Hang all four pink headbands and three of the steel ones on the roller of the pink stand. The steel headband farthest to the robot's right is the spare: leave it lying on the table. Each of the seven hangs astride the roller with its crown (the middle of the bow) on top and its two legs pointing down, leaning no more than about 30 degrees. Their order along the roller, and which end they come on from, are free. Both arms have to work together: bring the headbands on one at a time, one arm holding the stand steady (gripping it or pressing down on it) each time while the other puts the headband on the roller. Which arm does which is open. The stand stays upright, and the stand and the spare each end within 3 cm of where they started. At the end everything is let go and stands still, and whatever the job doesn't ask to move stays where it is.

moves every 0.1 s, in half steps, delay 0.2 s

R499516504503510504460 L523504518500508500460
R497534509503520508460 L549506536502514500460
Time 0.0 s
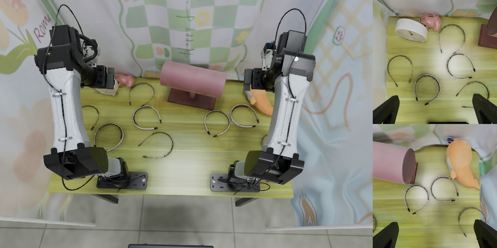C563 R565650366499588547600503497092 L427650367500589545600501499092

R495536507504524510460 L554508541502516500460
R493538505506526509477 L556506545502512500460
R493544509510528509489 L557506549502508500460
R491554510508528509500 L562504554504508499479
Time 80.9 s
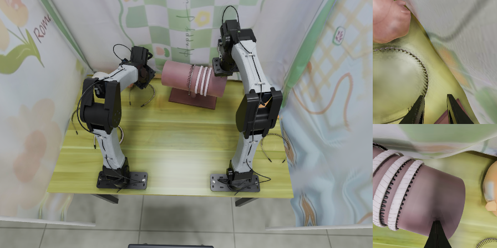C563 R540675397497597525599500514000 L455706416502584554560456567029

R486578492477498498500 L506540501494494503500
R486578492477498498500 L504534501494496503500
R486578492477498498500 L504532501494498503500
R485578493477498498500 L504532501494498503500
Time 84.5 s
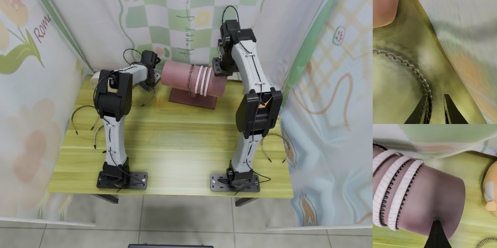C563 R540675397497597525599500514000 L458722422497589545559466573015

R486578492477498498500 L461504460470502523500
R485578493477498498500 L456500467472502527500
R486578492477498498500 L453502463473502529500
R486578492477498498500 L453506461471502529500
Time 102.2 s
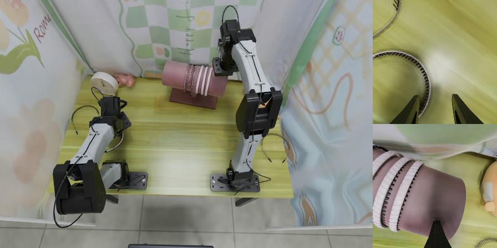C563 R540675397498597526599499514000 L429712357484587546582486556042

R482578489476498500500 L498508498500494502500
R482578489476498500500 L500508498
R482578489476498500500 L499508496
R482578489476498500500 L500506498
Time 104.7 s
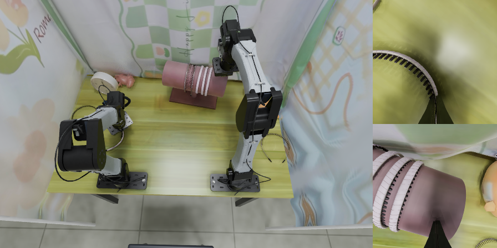C563 R540675397498597526599499514000 L426724360480595525580501560003

R482578489476496500500 L504472497514502498498
R482578489476498500500 L504456499522500498498
R482578489476498500500 L500444502529500501498
R484578489476498500500 L507444505525510492498
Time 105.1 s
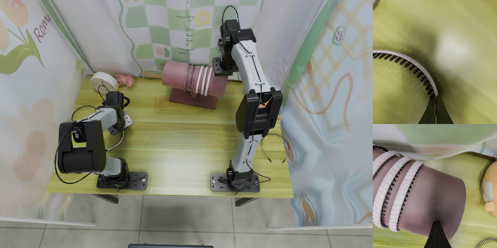C563 R540675397498597526599499514000 L427722360482594529581497559003

R484578489476498500500 L513446506519522481498
R482578489476498500500 L525444516515534471498
R482578489476498500500 L536434532519542468498
R482578489476498500500 L546418557527546467498
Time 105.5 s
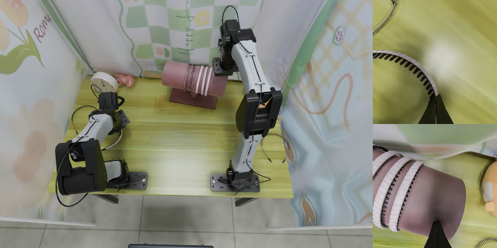C563 R540675397498597526599499514000 L427716358491593537582487555003

R482578489476498500500 L552410566529546467498
R482578489476496500500 L559410569526548465498
R484578489476498500500 L563414570522548464498
R482580489476498500500 L565412574524546463498
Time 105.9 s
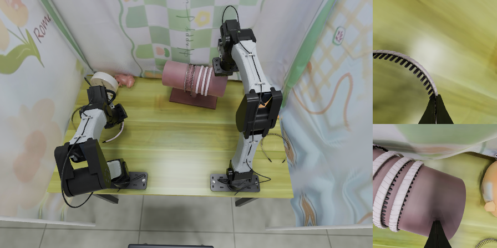C563 R540675397498597526599499514000 L433706366515589544587467536003

R482578489476498500500 L568408578524546463498
R484578489476498500500 L570408577524544463498
R482578489476498500500 L574408577524546465498
R484578489476498500500 L575412572524544465498
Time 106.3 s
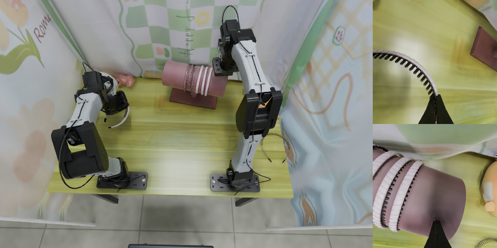C563 R540675397498597526599499514000 L441696378540580544585449516003

R484580489476498500500 L579412570524546465498
R482578489476498500500 L580414565524546465498
R484578489476498500500 L580414565526546465498
R484578489476498500500 L581414559526546463498
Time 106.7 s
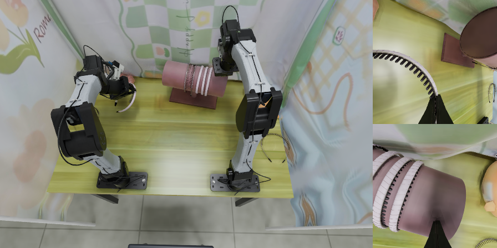C563 R540675397498597526599499514000 L450687390561569539576435496003

R482578489476498500500 L580416555526544463498
R482578489476498500500 L577420548526544463498
R482578489476498500500 L576422542526546463498
R482578489476496500500 L575426534528546463498
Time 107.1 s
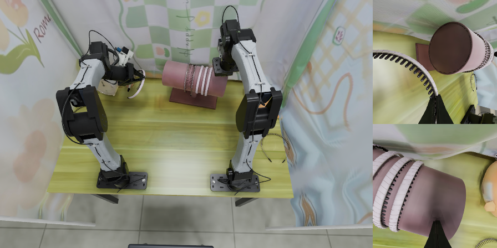C563 R540675397498597526599499514000 L460679400578555530562425477003

R482578489476498500500 L572430530532546462498
R482578489476498500500 L570434518534544462498
R482578489476498500500 L567440513536542461498
R484578489476498500500 L565452503533532468498
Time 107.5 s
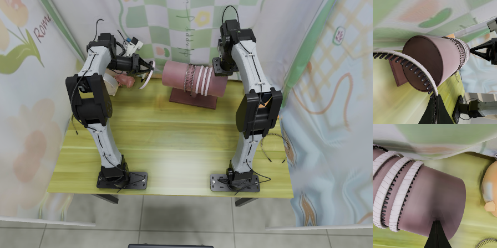C563 R540675397498597526599499514000 L470673406591539515542417462003

R482578489476498500500 L561464500532524474498
R482578489476498500500 L552468495523516482498
R484578489476498500500 L543478493516510485498
R484578489476498500500 L535488492509506490498
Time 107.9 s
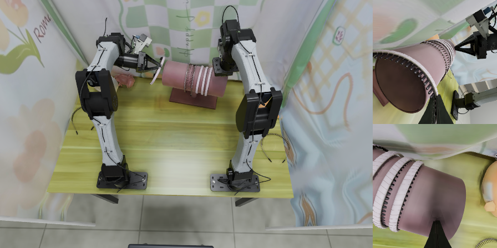C563 R540675397498597526599499514000 L478671406596528506527418449003

R482578489476498500500 L530492483499504492498
R482578489476498500500 L527480481499504492498
R482578489476498500500 L527474481501502492498
R484578489476498500500 L527478481
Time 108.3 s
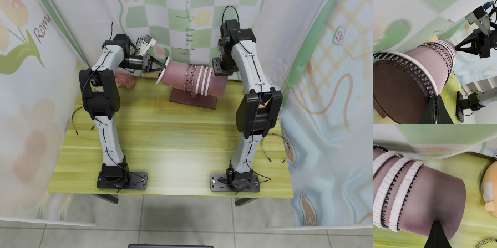C563 R540675397498597526599499514000 L481674407597525505523419446003

R484578489476498500500 L527482479
R484578489476496500500 L521482480
R482578489476496500500 L516480485
R482578489476498500500 L512480486
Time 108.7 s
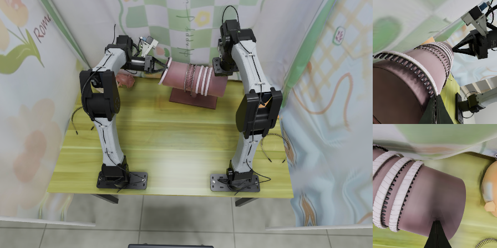C563 R540675397498597526599499514000 L484674406597522505521419445003

R482578489476498500500 L512480488
R484578489476498500500 L512480488
R484578489476498500500 L512480488
R482578489476498500500 L510480488
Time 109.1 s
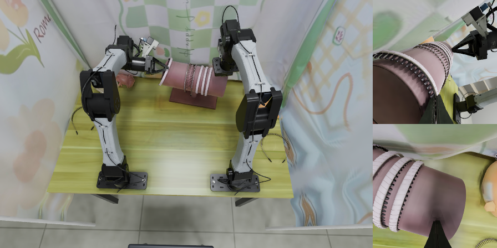C563 R540675397498597526599499514000 L484674406597522505521418447003

R482578489476498500500 L505478493
R482578489476498500500 L501480496
R484578489476498500500 L500486498
R482578489476496500500 L500492500
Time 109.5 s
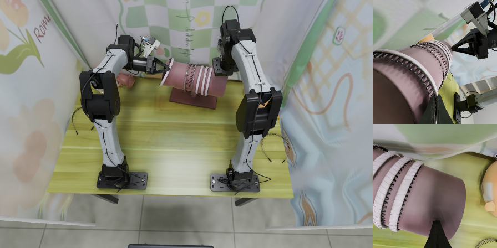C563 R540675397498597526599499514000 L485673404597524505523419445003

R482578489476496500500 L500494500
R484578489476498500500 L500494500
R484578489476498500500 L500494500
R482578489476498500500 L500494500
R482578489476498500500 L500494500
R484578489476498500500 L500496500
R484578489476498500500
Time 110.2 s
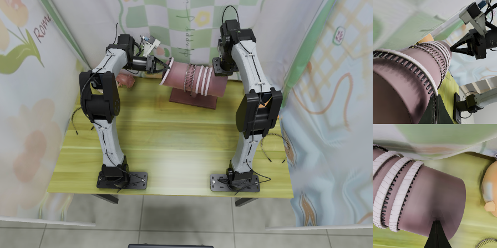C563 R540675397498597526599499514000 L485672404597524504522419445003

R482578489476498500500
R484580489476498500500
R482578489476498500500
R484578489476498500500 L518498497498500502498
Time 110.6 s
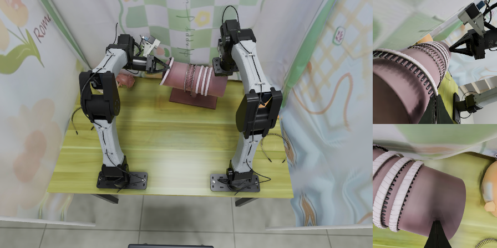C563 R540675397498597526599499514000 L485672404597523504522419445003

R484578489476498500500 L535498494
R482578489476498500500 L551500487490500504498
R482578489476498500500 L558504482479500508498
R484578489476498500500 L557508488469500511498
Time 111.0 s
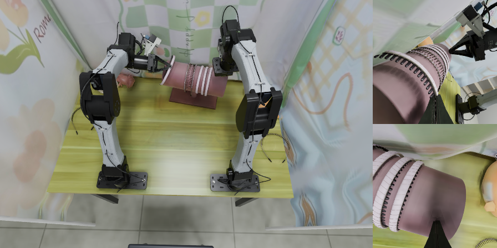C563 R540675397498596526599499514000 L489670405597523505521422441003

R484578489476498500500 L552512497466498516498
R484578489476498500500 L532510507476496514498
R484578489476498500500 L515516514485494509498
R482578489476498500500 L502526514489494506514
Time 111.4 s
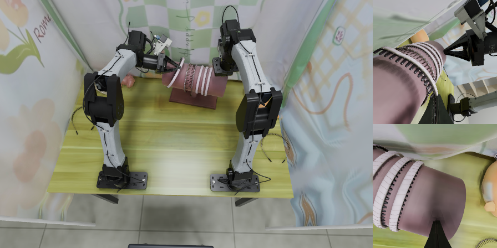C563 R540675397498596526599499514000 L498668402596527500523417450003

R482578489476498500500 L500528512491496506513
R484578489476498500500 L500530510493496505509
R482578489476498500500 L500528510493496507500
R482578489476496500500 L500528510493498505500
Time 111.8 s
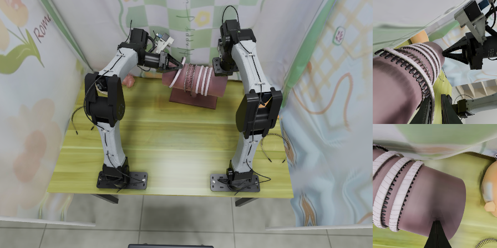C563 R540675397498596526599499514000 L498668402596527500524416452015

R484578489476498500500 L501524508495498505500
R484578489476498500500 L503518506499496516508
R484580489476498500500 L506506501505492530508
R482578489476498500500 L508498501513490538500
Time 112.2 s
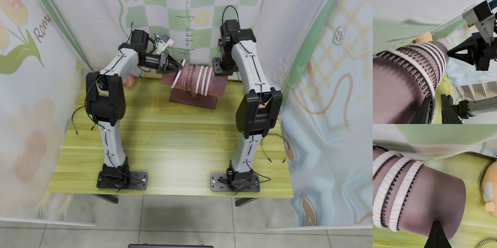C563 R540675397498596526599499514000 L498671403595531501528415456019

R482578489476498500500 L506496501518490544500
R484578489476498500500 L500492502521486549500
R482578489476498500500 L496492503523486553500
R482578489476498500500 L492492503523486553500
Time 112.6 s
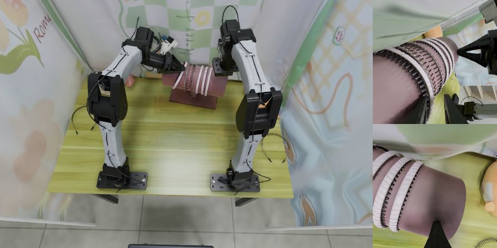C563 R540675397498596526599499514000 L501672402588548504545422456022

R484578489476498500500 L489490506523486551500
R484578489476498500500 L477488508522486543500
R482578489476496500500 L467486510518488535500
R482580489476496500500 L455484512514490524500
